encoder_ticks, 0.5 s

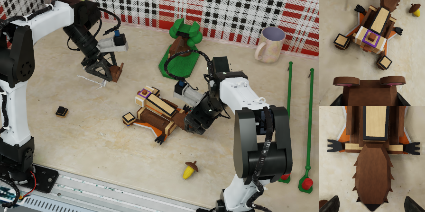R joints 21 84 57 -47 -19 -48, 265 -146 97, 14 40 -91, 95 -31 1, 79. L joints -9 110 94 -76 40 71, 335 141 152, -11 -63 -77, -97 -9 22, 63. Camera -397 -216 952, 62 17 -77, 27 -96 0
2285,3004,2702,1515,1830,1504,79,1944,3297,3122,1188,2505,2854,63

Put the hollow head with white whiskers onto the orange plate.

2285,3004,2702,1515,1830,1504,79,1850,3413,3245,1168,2651,3103,23
